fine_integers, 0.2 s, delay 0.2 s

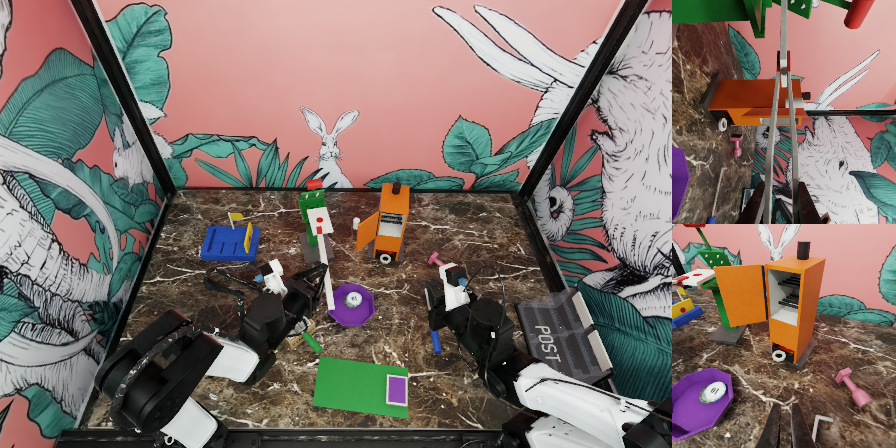R 301 -159 161, 90 36 -24, 37 -93 0, 9. L 322 83 179, 82 -57 -1, 0 -3 100, 22. Camera -129 65 887, 64 -1 -77, 0 -100 2
30059,-15884,16081,-22636,-4354,-17690,864,32157,8296,17900,14579,7456,7677,2153

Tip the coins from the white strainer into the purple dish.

30059,-15884,16081,-22628,-4351,-17697,836,34500,8885,17483,14394,7487,7512,878
